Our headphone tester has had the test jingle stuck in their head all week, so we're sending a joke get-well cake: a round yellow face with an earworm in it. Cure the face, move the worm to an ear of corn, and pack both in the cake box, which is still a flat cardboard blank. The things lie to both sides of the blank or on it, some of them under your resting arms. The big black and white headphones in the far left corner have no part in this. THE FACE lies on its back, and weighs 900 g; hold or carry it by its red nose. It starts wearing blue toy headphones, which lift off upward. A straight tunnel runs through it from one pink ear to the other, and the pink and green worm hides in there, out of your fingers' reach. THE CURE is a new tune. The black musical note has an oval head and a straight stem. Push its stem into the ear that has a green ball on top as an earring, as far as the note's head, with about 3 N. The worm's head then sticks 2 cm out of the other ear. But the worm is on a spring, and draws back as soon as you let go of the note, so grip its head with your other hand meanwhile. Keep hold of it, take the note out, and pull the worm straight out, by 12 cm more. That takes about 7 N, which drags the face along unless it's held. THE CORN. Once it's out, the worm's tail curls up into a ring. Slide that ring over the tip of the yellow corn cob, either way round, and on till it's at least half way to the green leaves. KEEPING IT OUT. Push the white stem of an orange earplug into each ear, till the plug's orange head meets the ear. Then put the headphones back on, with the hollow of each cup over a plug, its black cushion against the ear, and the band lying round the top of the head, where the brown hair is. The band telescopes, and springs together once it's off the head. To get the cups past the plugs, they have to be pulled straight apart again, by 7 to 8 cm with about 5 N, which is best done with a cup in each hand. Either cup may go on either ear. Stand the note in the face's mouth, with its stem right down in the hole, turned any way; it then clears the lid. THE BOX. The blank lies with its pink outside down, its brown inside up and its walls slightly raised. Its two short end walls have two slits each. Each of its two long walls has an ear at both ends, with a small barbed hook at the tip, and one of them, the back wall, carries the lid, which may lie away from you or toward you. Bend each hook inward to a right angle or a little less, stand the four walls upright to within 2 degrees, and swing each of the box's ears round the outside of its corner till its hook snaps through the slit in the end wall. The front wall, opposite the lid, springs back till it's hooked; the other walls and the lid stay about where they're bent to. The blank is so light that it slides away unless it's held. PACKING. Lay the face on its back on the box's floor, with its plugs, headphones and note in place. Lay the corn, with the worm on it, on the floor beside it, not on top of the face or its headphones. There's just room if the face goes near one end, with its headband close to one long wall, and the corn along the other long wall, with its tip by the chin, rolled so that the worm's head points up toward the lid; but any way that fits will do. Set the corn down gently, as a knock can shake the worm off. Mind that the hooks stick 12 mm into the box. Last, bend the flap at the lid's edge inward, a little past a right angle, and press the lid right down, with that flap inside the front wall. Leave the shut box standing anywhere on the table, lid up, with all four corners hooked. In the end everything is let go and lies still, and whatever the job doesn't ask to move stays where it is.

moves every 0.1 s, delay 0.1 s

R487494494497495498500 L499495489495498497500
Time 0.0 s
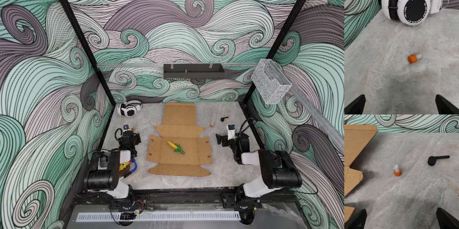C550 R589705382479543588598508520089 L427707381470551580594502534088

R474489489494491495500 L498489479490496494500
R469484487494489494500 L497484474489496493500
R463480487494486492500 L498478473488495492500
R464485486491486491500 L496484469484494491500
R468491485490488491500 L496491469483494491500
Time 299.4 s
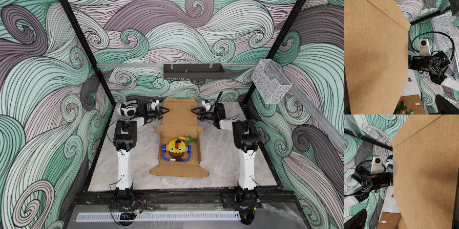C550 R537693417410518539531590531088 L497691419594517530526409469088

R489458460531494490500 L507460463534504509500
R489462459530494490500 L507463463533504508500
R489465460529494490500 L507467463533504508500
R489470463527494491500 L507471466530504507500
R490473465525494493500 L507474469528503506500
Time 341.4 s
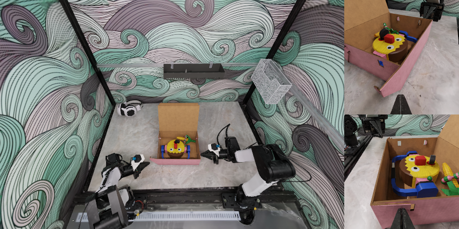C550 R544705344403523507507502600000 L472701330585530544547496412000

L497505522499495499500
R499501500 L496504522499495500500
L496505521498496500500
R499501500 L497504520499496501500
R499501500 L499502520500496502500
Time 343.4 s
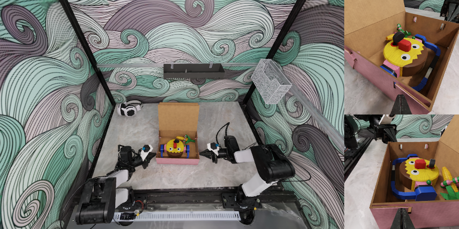C550 R542703345403522507507500600000 L479703346579533552556495417000

R495507497 L514497488501507497500
R496507497 L513497487501508497500
R496507497 L513497486501508496500
R496507497 L513497486502508497500
R496507497 L513497486502508497500
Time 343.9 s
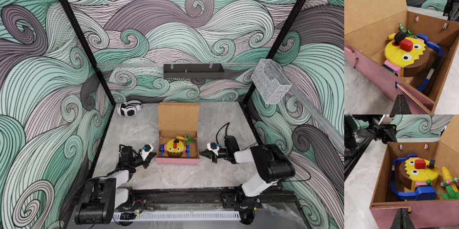C550 R542703345403522507508501600000 L479703347578534553558495418000

R496507497 L513497486502508497500
R496507497 L513497486501509496500
R496507497 L513497486501509496500
R496507497 L513497486501509496500
R496507497 L513497486501509496500
R496507497 L513497486501509496500
R496507497 L513497486501509496500
R496507497 L513497486501509496500
R496507497 L513497486501509496500
R496507497 L513497486501509496500
R496507497 L513497486501509496500
R496507496 L513497486501509496500
R496507497 L513497486501509496500
R496507497 L513497486501509496500
R496507497 L513497486501509496500
R503507496 L505497486501509496500
R511507496 L498497486502509496500
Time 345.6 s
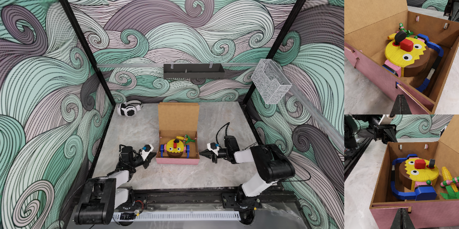C550 R542703345403522507508500600000 L479703347578534553558495419000

R518507496 L491497486501509496500
R525507496497501498500 L485497488501508497500
R529502495496502497500 L482491490501506498500
R529497492494502497500 L481486491502504499500
R524486489494502496500 L484474491501504500500
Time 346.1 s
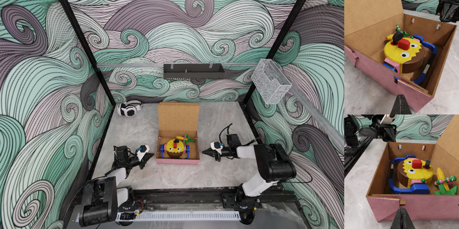C550 R548701347402521507506495600000 L475701345582531549553494415000

R520478487493502495500 L486466490500504500500
R511477489495504492500 L492469503497505501500
R505480495497507489500 L496478514495505501500
R502492498496508488500 L500491516493505500500
R500501505495510487500 L501494522494504501500
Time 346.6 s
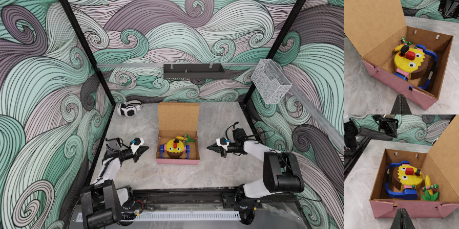C550 R552687348403524511507485599000 L469688350583531546549498413000

R499509510495512485500 L501493528496504503500
R499510514497514484500 L500491536497504504500
R499507518500515483500 L498492541498503505500
R500506521501517483500 L498494540497503506500
R501506523502517483500 L498495538497502506500
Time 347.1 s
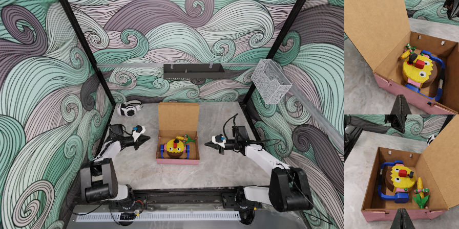C550 R548682350408534518511478597000 L471682364586533539542495409000

R502503526504518482500 L498495538497503507500
R502498529506519482500 L498496537496503507500
R504496530507518483500 L497498534496502506500
R505494531508519484514 L497499532495502506500
R506495532509519483511 L497499532494503506500
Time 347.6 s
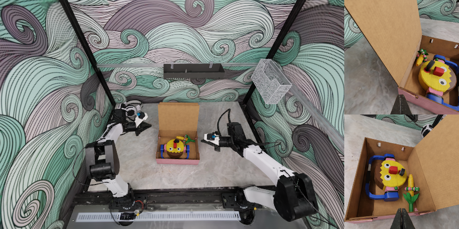C550 R544679355416546529515468594001 L472677382587537534537497407000

R506494530509519484508 L497499532495503506500
R506491532511520483513 L497499532495503506500
R506489534512521482514 L497500530494503506500
R509492530510519485508 L497503521494502505500
R510493532510520485515 L497503520493502505500
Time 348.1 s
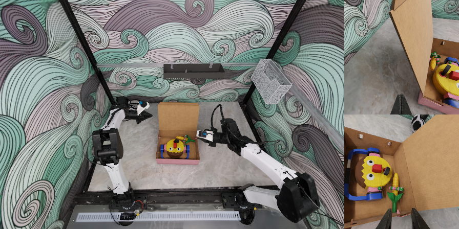C550 R539674361427553544518453586025 L472672398586541529532499405000

R511496533509521483514 L497504521492503506500
R507493535511521481522 L497500530494503506500
R507489536512522481515 L497501530493503506500
R510489536513522481519 L496507513491502505500
R512491535513522481512 L495511499491501504500
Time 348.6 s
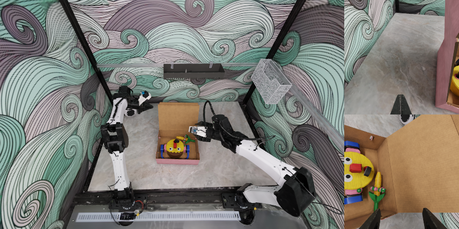C550 R534668368441556558519439577056 L473668413586544526528502404000

R513491534513521481507 L495514487490500503500
R513489533513521481500 L495511490493500503500
R513488533514520482500 L495510493495499503500
R514487532514520483500 L495509495496499503500
R515487530514520483500 L495509496497499502500
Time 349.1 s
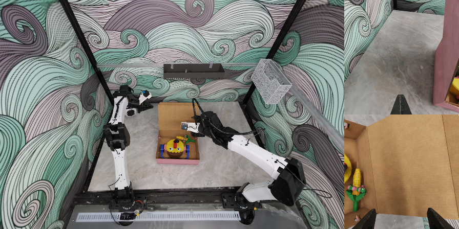C550 R530663376458556572515427566065 L473670413586547522527496404000

R515485530514519484500 L495507497497499502500
R514484528514519484500 L495506497497499502500
R514484528513519484500 L495504497498499502500
R514485527513519484500 L495504497
R514485526513518484500 L495504497498499502500
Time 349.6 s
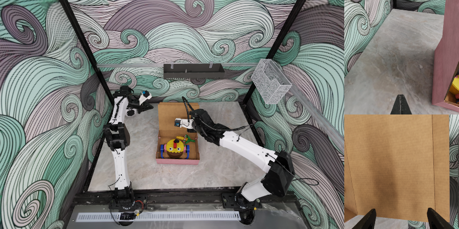C550 R527658382474551582510417555065 L473670412586547522527495404000

R518489521510516488500 L495504497498499502500
R518488520510516489500 L495504497498499502500
R518488519510516489500 L495504497
R515487519510515489500 L495503497
R516491515509514491500 L497501498
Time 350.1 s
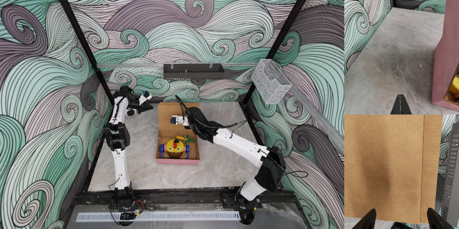C550 R525655387485546587504412547065 L473671412585548521527494404000

R517491515508514492500 L498500498
R516489515509514493500 L498500499
R514487516509514493500 L497500499
R514488516509513493500 L497499499
R515488515509513494500 L498499499
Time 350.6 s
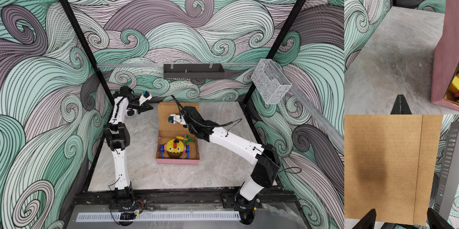C550 R524653389492543590499410543065 L472672412585548521527494404000

R516490513508512495500 L498499499
R516490511507512496500 L498499499
R516491510507511497500 L497499499
R516491510506511498500 L498499499
R516493509506510498500 L498499499
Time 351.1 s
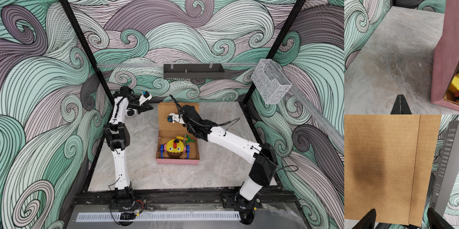C550 R524652390495541591497409541065 L472672412585548521527494404000

R516493509506510498500 L498499499
R516493509506510498500 L497499499
R516493509506511498500 L497499499
R516494509505511499500 L498499499
R516494509505511499500 L498499499
R516494509505510499500 L498499499
R516494509505510499500 L497499499
R516494509505510499500 L497499499
R516494509505510499500 L498499499
R516494509505510499500 L498499499
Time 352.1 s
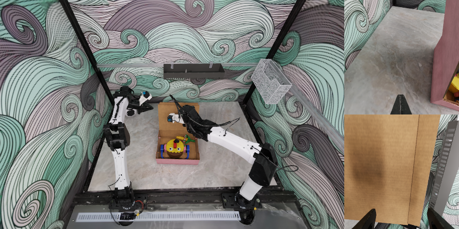C550 R524652390495540591497409540065 L472672412585548521527494404000

R515494509505510499500 L498499499
R513496507504509499500 L497499499
R510497505503507499500 L498499499
R509496503503505499500 L498499499
R508496503502505500500 L498499499
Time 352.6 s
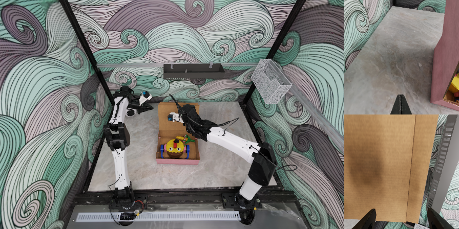C550 R526651392499538592497408538065 L472672412585548521527494404000

R508496503502504500500 L497499499
R508497503502504499500 L497499499
R508497502502504499500 L498499499
R507497502501504499500 L498499499
R508498502501504499500 L498499499
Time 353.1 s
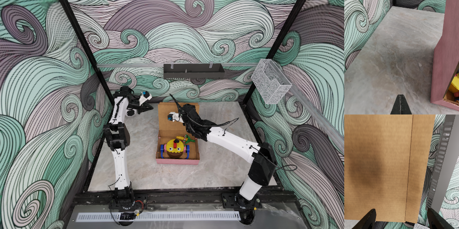C550 R526651392499537593498407537065 L472672412585548521527494404000

R508498502501504499500 L498499499
R508499502501504499500 L498499499
R507499502501504499500 L497499499
R508498502501504499500 L497499499
R508498502501504499500 L498499499
R508499502501504499500
R507499508503504499500
R506500513505504499500 L499499499
R506501515506504499500 L499499499
R507503516505504498500
R509504514504504498500 L499498499
R509506512502504498500 L499498499
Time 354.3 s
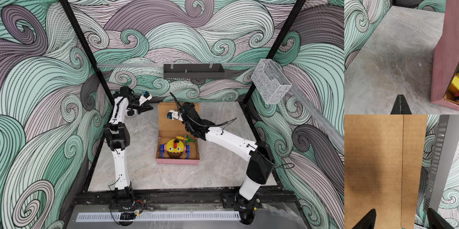C550 R525650395499533594500406533065 L472672412585549521527494404000

R509507511501504498500 L499498499
R508508511500503497500 L500498499
R508507511500503498500 L500498499
R507503509501503498500 L500498499
R506500506 L499497499
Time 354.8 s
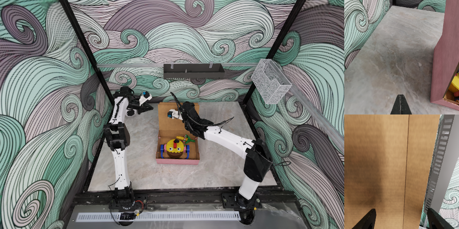C550 R526652399501533595499405533065 L472672412585549521527493404000

R505498504 L499497499
R505498503 L500497499
R505498503 L500497499
R505499503 L500497499
R506499503 L499496500
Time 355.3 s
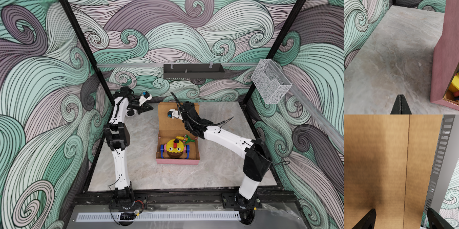C550 R526652399501532595498405532065 L472673412585549520527493404000

R505499503 L499496500
R505499503 L500496500
R506499503 L500496500
R506499503 L500496500
R505499503 L499496500
R505499503 L499496500
R506499503 L499496500
R506499503 L500496500
R506500504500502500460 L500496500
R506500506500502500460 L500496500
R506502505499502499460 L500496500
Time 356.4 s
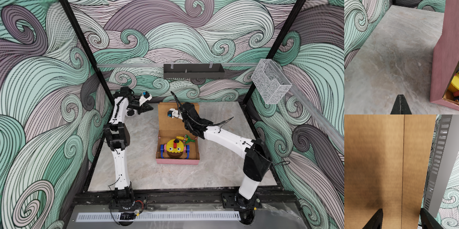C550 R526650400501530595500405530037 L472673411585549520527493404000

R506513502497501496474 L500496500
R506517500495501495484 L500496500
R506521499494501494494 L499496500
R506521499494501494495 L499496500
R506521499494501494495 L500496500
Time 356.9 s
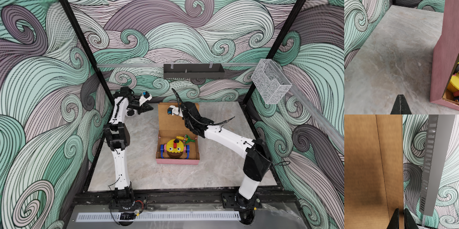C550 R526647401500527596503404527006 L472673411585549520527493404000

R507521499494501494495 L500496500
R507521499494501494495 L500496500
R506521499494501494495 L500496500
R506521499494501494495 L500496500
R506521499498501494495 L500496500
R506521500502501494495 L500496500
R506521499507501494495 L500496500
R506520498510501494495 L500496500
R507519498512501494495 L500496500
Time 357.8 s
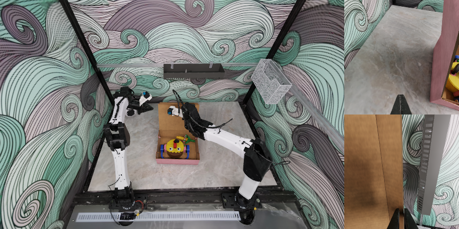C550 R526647401500519598504402519005 L472673411585549520527493404000

R508519498513502494495 L500496500
R509518498514503494496 L500496500
R508517499514504494496 L500496500
R508516500515505494496 L499496500
R508516500515505495496 L500496500
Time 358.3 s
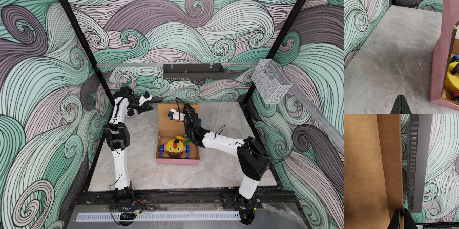C550 R526648400498497600503400497004 L472673411585549520527493404000

R508515500516505495496 L500496500
R508514499516504495496 L500496500
R507513499511504495497 L500496500
R506512499505503496497 L500496500
R506512500500503496497 L500496500
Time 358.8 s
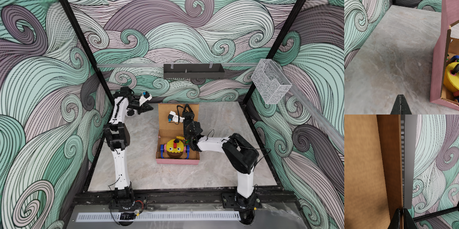C550 R526649400500476597502403476004 L472673411585549520527493404000

R506511500498503496497 L500496500
R506512500498503496497 L500496500
R506512501498503496497 L500496500
R506512501498503496497 L500496500
R506512501498503496497 L500496500
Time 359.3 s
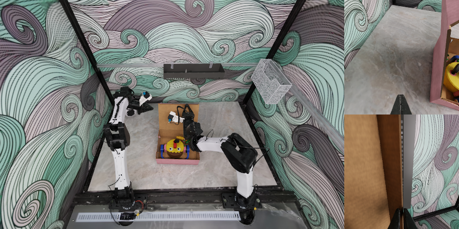C550 R526649400500475597502403475004 L472673411585549520527493404000

R506512500498503496497 L500496500
R506511501498503496497 L500496500
R506511501497503496497 L500496500
R506511501497502496497 L500496500
R506512501497502496497 L500497500
R506512501497503496497 L500497500
R506512501497503496497 L500497500
R506512501497502496497 L500496500
R506511501497502496497 L500496500
R506512501497502496517 L500494497
R506512501497503496517 L500491494
R506511501497502497513 L500492495
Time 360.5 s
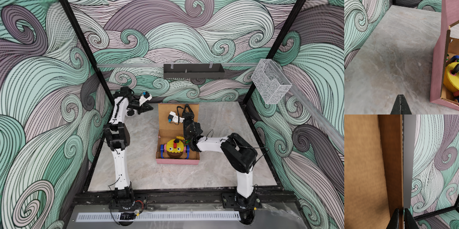C550 R526649400500475597501403475013 L472672411585549521527493404000

R506509501498502498500 L500496496
R506508501498502498500 L500502498
R506508500498502498500 L499505499
R506510492498502498500 L499505499
R505512483498502498500 L500505499
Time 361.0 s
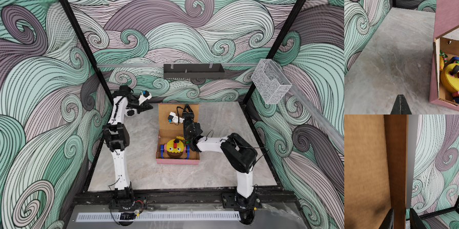C550 R526650400500476597500403476019 L472669410585549522527495404000

R507512474 L499505499
R508504467 L499505499
R520493464504502503500 L500505499
R533484465505502505500 L499505499
R547477473506503507500 L499505499
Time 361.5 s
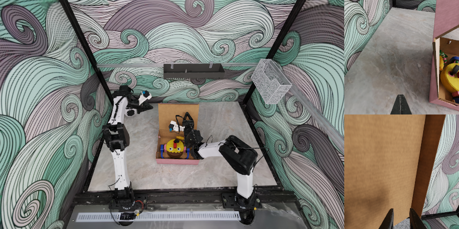C550 R527661391499482598492402482019 L472669410585549521527495404000

R551475479506502507500 L499505499
R552478484506502507500 L500505499
R539483489505501506500 L500505499
R536486489505499506500 L499505499
R536487488504498505500 L499505499
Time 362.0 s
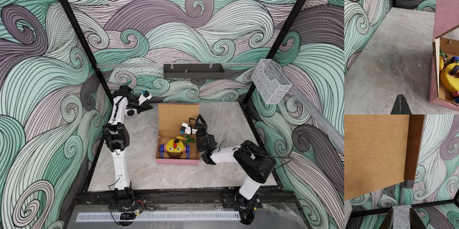C550 R544657385503480598493402480019 L472669410585549521527495404000

R538488486504498505500 L500505499
R543485487504499505500 L500505499
R540488487504498504500 L499505499
R530493489502497503500 L500505499
R525495490502497503500 L500504499
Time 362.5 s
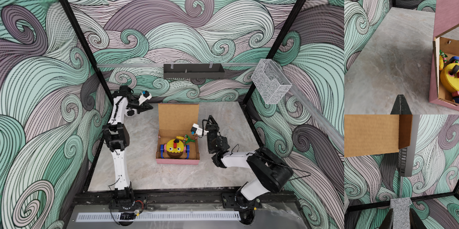C550 R560655381504478597495403478019 L472669410585549521527495404000

R521497491501497503500 L499504499
R522498491501497502500 L499503500
R517497492501498502500 L500503500
R513497493501498502500 L500503500
R511498493501498502500 L499503500
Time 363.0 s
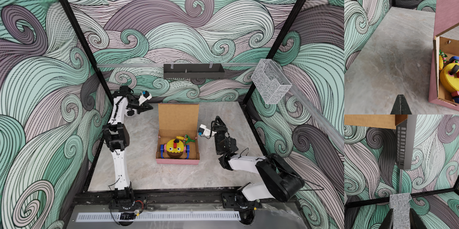C550 R568654379503477597496403477019 L472670410585549521527495404000

R513499493 L499503500
R514498493 L499503500
R512497493501499503500 L500503500
R512497493 L500502500
R512497493 L499503500
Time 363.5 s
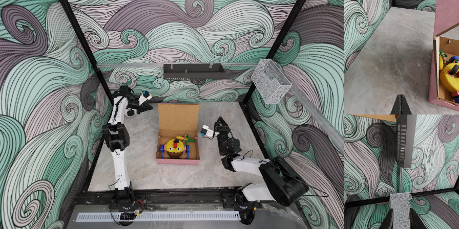C550 R572654379502477597496403477019 L472670410585549521527495404000

R510498494 L499503500
R507499495 L499503500
R504499495 L500503500
R504499495 L499503500
R505499495 L500503500
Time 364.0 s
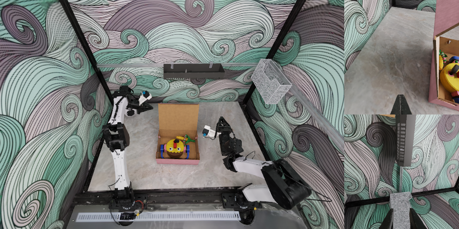C550 R573654378501478597497403478019 L472670410585549521527495404000

R505498495 L500503500
R505498495 L500503500
R505498495 L499503500
R505498495 L499503500
R505498495 L499502500
R505498495 L500502500
R505498495 L499502500
R505498495 L499502500
R504497496 L500502500
R503496497 L499502500
R502497498 L499502500
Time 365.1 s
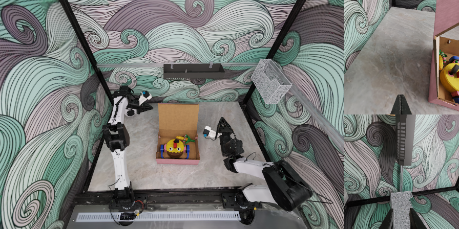C550 R574654377502477597498403478019 L472670410585549521527495404000

R501498499 L500502500
L500502500
L513502499
L527502498
L538500498
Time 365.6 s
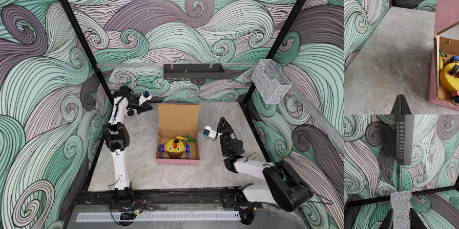C550 R574654377502477597498403477019 L473671410585549521527493404000

L547494501
L545490501504500500500
L539490501504498500500
L524488489503497500500
L517483476502498499500
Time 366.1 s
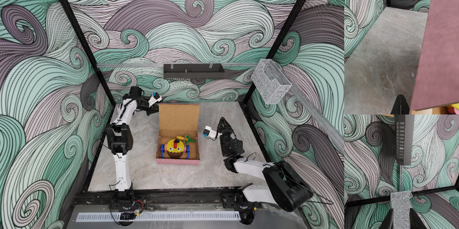C550 R574654377502477597498403477020 L488671407584551520527493404000

L517481474
L518478468502502498500
L519477463502503497500
L517480464502504496500
L517481460502504496500
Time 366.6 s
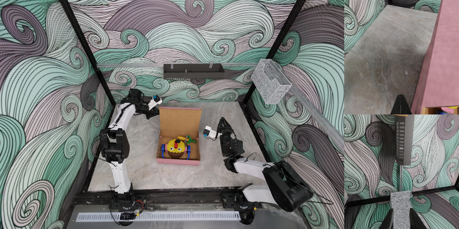C550 R574654377502477597498403477020 L488667396581553524532494405000

L517485458502505496500
L517489461501505495500
L517492459501505495500
L517496457501505495500
L515500461500505495500
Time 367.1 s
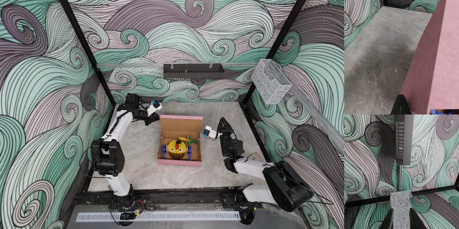C550 R575654377502477597499403477020 L488664383581553526532497405000

L515504459498505495500
L514511458497505495500
L513514462495504496500
L513519461494504496500
L513524462494504496500
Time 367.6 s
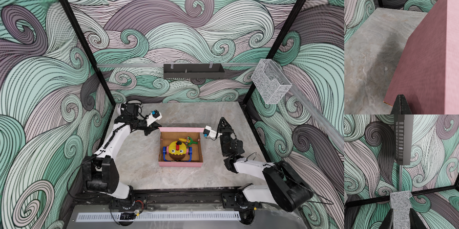C550 R575654377502477597499403477020 L489666369582551527531501405000

L512526464493504496500
R499498500 L512535462490505497500
R498497501 L512545460487505497500
R498497501 L512546462485505498500
R497497501 L512552462484505498500
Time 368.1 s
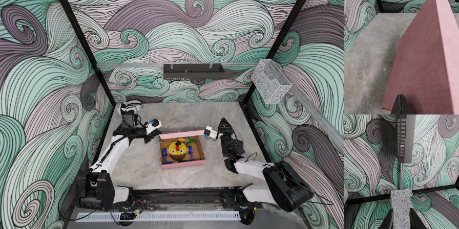C550 R576655377504478597498403478020 L489670361582546532531510406000

R496496500 L511556463483505499500
R496495500 L510561464482504499500
R495495501 L510561466481504499500
R493494500502497501500 L509561468479504500500
R492494500502496501500 L508562467477504501500
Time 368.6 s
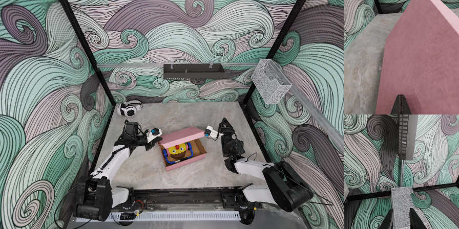C550 R578656377507479597496402479020 L490678357584542535531516406000

R490493500502495501500 L507562467475504502500
R489492500502495502500 L506564466472504502500
R488492500503494502500 L505566465470504503500
R487491500503494502500 L504563464470504503500
R487491500503494502500 L504565462469504503500
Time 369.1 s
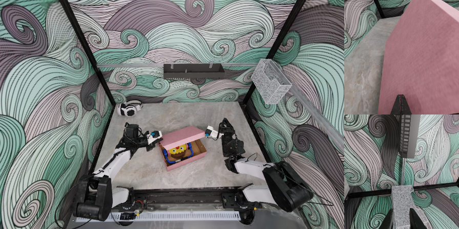C550 R579656377508480598495402480020 L490680358585538537531523408000

R486490499503494502500 L503563461468503503500
R486490499503493502500 L503562461468503503500
R486490499504493502500 L503561461467503504500
R486490499504493502500 L503561461466503504500
R486490499504493502500 L503561460466503504500
